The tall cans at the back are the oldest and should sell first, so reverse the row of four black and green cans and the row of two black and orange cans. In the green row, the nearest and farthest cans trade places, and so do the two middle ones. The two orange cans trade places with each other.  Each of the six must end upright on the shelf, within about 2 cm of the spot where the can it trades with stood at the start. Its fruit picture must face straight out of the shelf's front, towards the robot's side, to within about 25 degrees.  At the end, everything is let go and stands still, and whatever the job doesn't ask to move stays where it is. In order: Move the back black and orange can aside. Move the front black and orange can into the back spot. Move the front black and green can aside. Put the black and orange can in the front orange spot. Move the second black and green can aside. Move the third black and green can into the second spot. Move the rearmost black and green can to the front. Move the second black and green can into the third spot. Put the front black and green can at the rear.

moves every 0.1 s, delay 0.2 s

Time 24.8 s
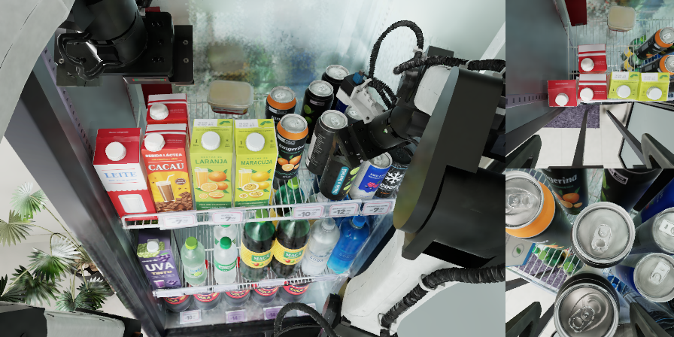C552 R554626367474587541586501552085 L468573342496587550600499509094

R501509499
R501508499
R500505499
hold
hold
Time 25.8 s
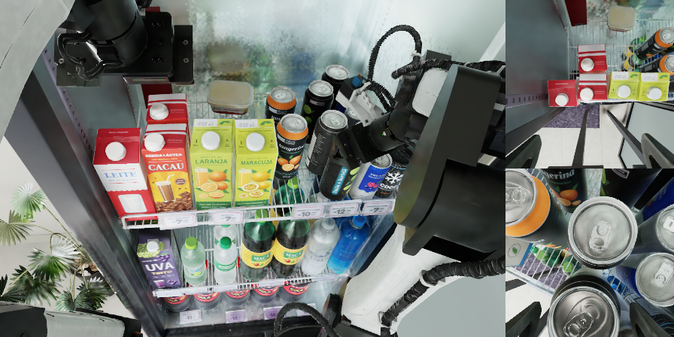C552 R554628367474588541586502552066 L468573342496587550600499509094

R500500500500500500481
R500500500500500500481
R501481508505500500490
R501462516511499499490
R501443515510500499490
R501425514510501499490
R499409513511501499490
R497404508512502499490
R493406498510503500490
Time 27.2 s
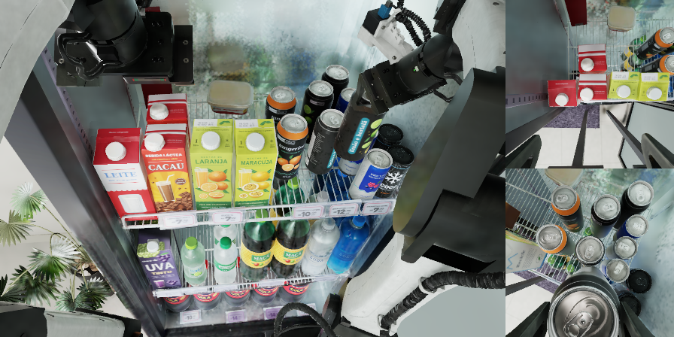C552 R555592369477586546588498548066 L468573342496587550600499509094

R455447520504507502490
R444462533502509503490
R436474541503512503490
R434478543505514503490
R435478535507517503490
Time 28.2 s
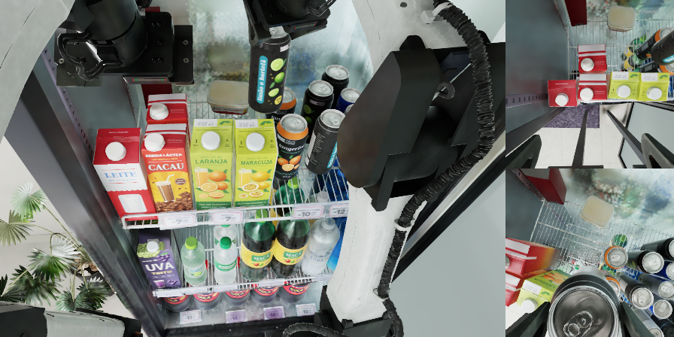C552 R507582383480589541592503540066 L468573342496587550600499509094

R479528556515517503490
R484538562515516503490
R488538561516513503490
R489531559518512503490
R490517552520510504490
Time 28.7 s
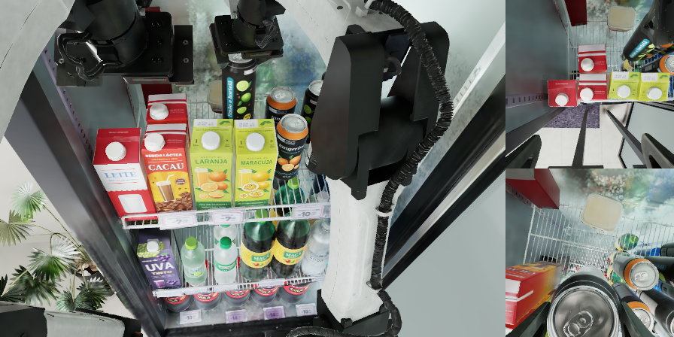C552 R498606393487591539596502527066 L468573342496587550600499509094

R492507547521508504490
R493496539520507504490
R494491534519506504490
R495486531518506503490
R496484528517505503490
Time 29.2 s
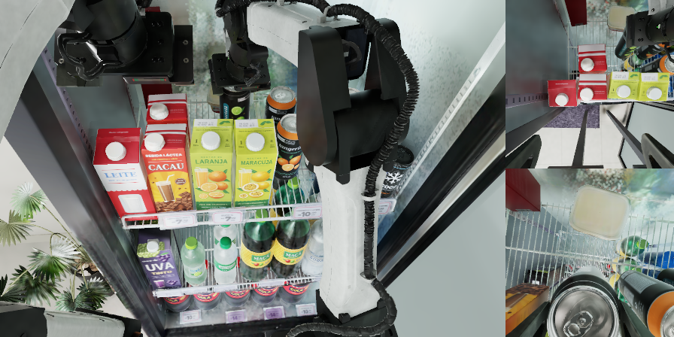C552 R497624400488590543597502523066 L468573342496587550600499509094

R496482527516505502490
R496481526515505502490
R498484521512505501490
R499489516508505500490
R501494510505504499490
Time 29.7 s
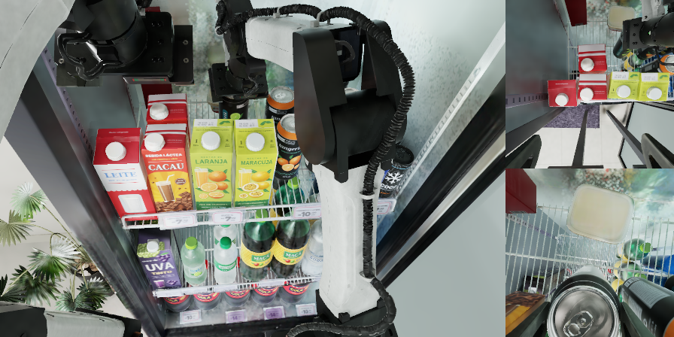C552 R496628401488589545597502522066 L468573342496587550600499509094

R503500505502504498490
R503500505502504498490
R503500506502504498490
R502499506502504498490
R502499505502504498490
R502499505502504498490
R503499506502504498490
R503499506502504498490
R502499505502503498490
R502499505502503497490
R502499505502502498490
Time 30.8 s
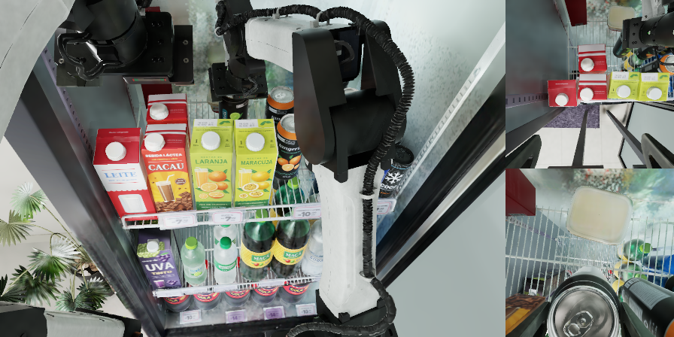C552 R497628402489588545598502520066 L468573342496587550600499509094

R503499504
R503499503
R502499502
R501499502
hold
hold
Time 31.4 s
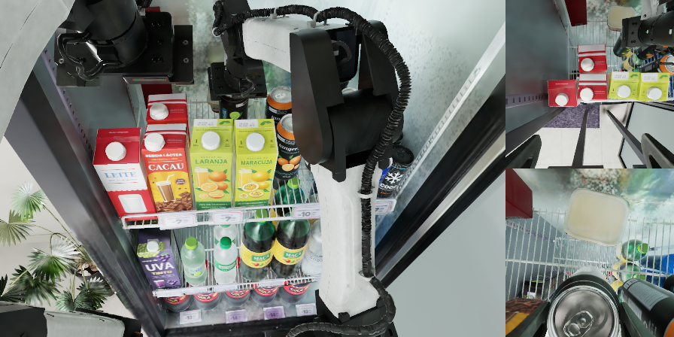C552 R497628402490588546598501519066 L468573342496587550600499509094

hold
hold
hold
R500500500500499500515
R500499500500499500515
R499499500500499500512
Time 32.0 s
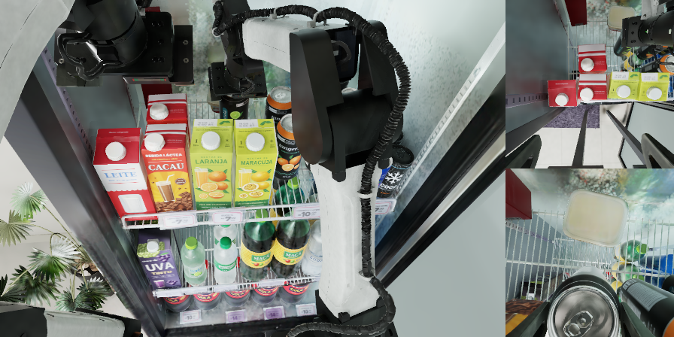C552 R497628403491588547598500518068 L468573342496587550600499509094

R496498497
R496497497
R496498497
R496491498
R496483498
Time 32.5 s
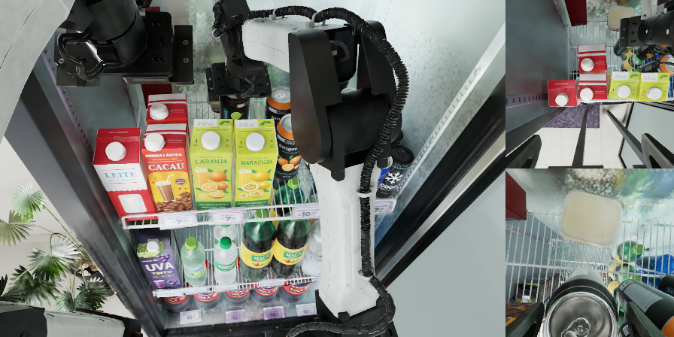C552 R498629403493588548598498518080 L468573342496587550600499509094

R497472497
R499465495
R512467491499497501500
R524470488500495501500
R542479484502494502500
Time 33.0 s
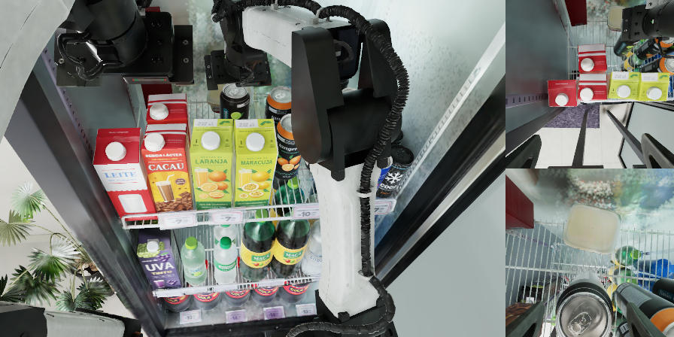C552 R498620406492586550598498519080 L468573342496587550600499509094

R555483482504493503500
R551488484505492504500
R539489491506492504500
R520490495506492504500
R509491495505493504500
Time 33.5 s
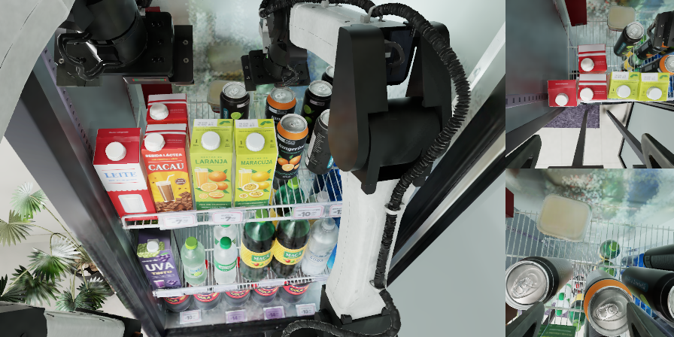C552 R520619401491586550598498521080 L468573342496587550600499509094

R500489495504494504500
R496487495504495504500
R496487495504496503500
R497487495503498503500
R498488494503498503500
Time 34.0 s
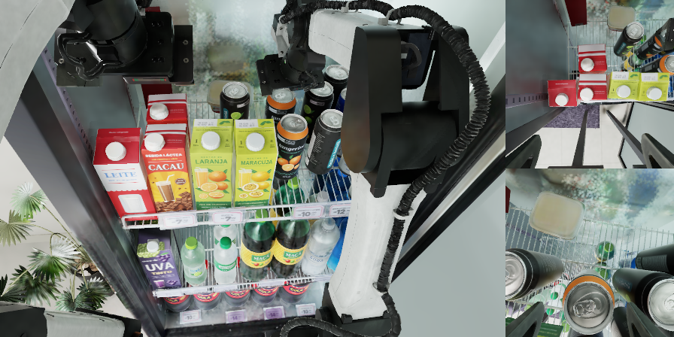C552 R521620402488585551597498526080 L468573342496587550600499509094

R498488494502499504500
R499489496502499503500
R499493498
hold
R499503499
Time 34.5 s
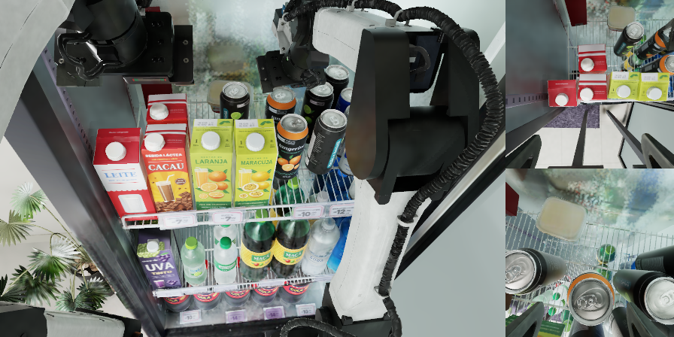C552 R521616401485583553596500527080 L468573342496587550600499509094

R500503499
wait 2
R504501502
R507501503
R507501503
R504501503
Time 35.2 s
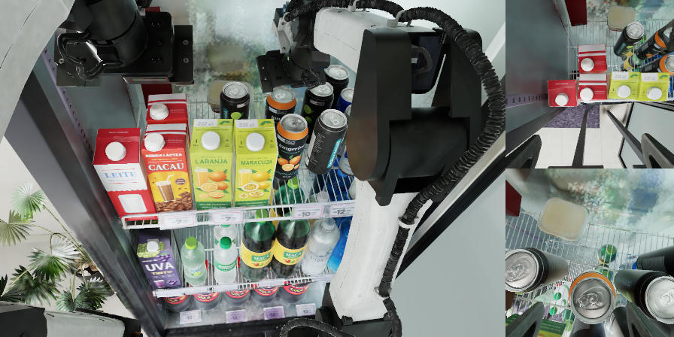C552 R522616400485584553596500527080 L468573342496587550600499509094

R500501502
R499501502
R499501502
R499500502
R499501502
R499500502
R499500502
R499500502
hold
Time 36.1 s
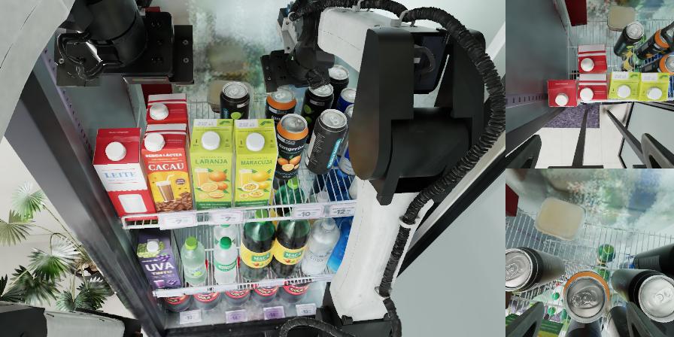C552 R523616401485583553596500527080 L468573342496587550600499509094

R499502501
R500504500
R500505499
R500504498
R500502498
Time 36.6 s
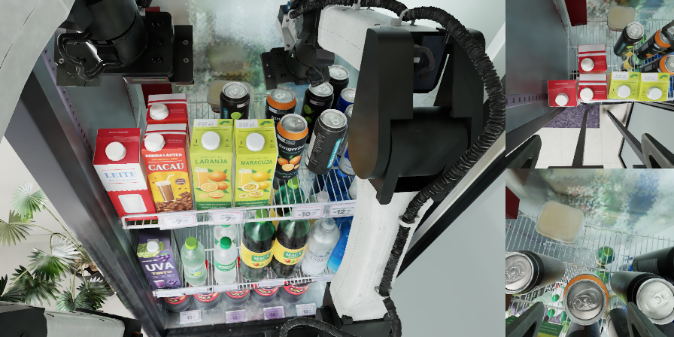C552 R523616401485583554596500527080 L468573342496587550600499509094

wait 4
R500506500
R500511500
R500521499
R500531499
R500537499
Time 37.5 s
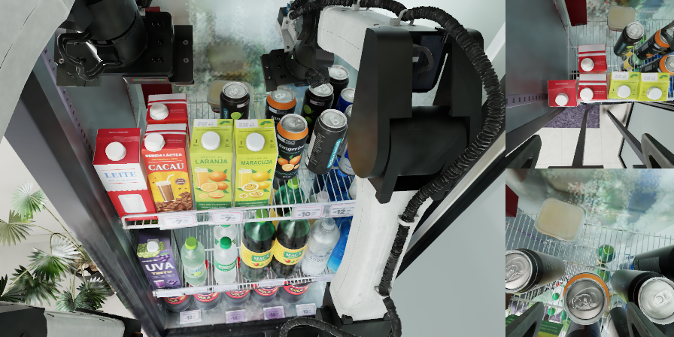C552 R523617401485583553596500527080 L468573342496587550600499509094

R499536501
R499526504
R499518504504500500500
R500510505504500500500
R500506503
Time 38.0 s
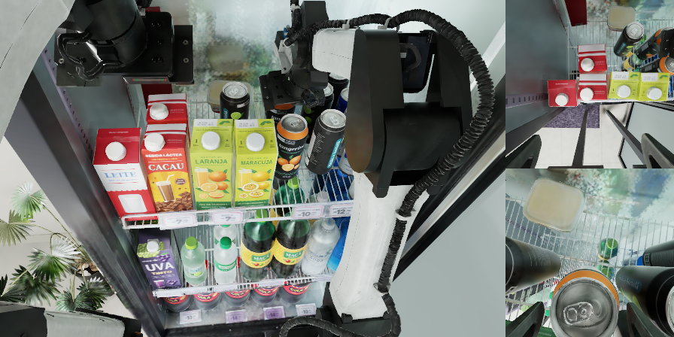C552 R523628400485585551596501527080 L468573342496587550600499509094

R501505502
R501506500
R501506500
R500507499
R501506499
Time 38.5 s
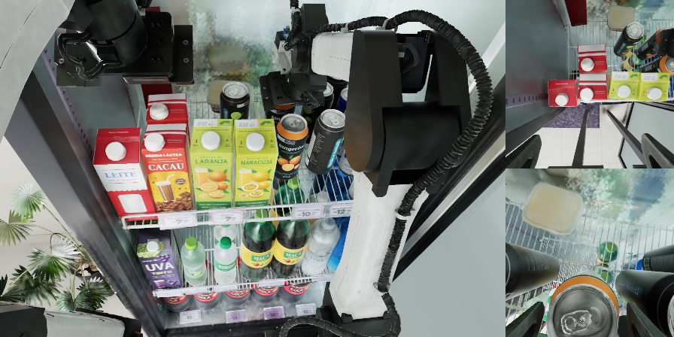C552 R523628401485584553596500527080 L468573342496587550600499509094

R500503500
R500501501
hold
hold
hold
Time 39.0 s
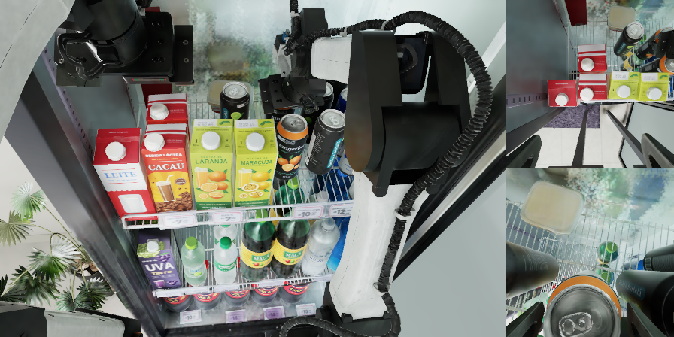C552 R523630401485583554596500527080 L468573342496587550600499509094

R501501499
R501501499
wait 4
R501501499499500500467
R501501499499500500467
R500501499499500500482
R500501499499500500481
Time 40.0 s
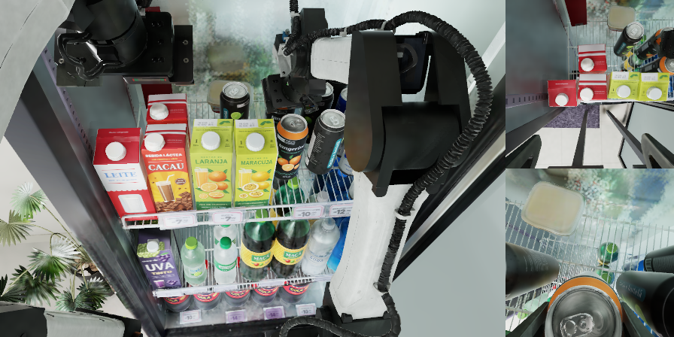C552 R523630401485583554596500528066 L468573342496587550600499509094

R501501499499501500481
R499475510507500501490
R497448521514500502490
R496428520514502502490
R495408520514503502490
R494385522516506503490
R492371521517509504490
R491370514516511504490
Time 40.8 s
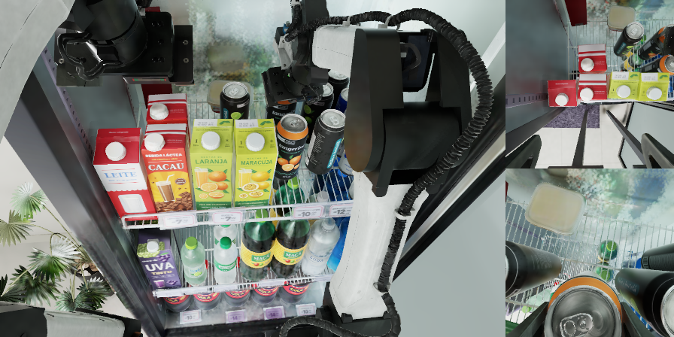C552 R523620402485584552596500527066 L468573342496587550600499509094

R490376504513512504490
R494396492510513503490
R498416483506514503490
R507440467504515503490
R514451457504516502490
